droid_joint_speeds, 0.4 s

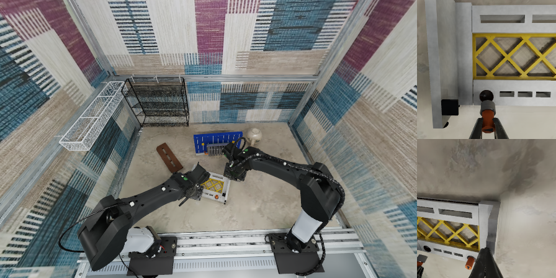R joints 39 104 76 -51 -5 58, 279 -55 75, 7 20 -98, -30 -93 -21, 0. L joints -43 83 47 -42 -8 -25, 216 131 59, 25 -6 -97, -30 -95 -2, 13. Camera -46 56 799, 63 -1 -77, -3 -100 -1

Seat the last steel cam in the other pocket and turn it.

[0.00, 0.00, 0.00, 0.00, 0.00, 0.00, 1.00, 0.02, 0.01, -0.03, 0.03, 0.01, 0.01, 1.00]
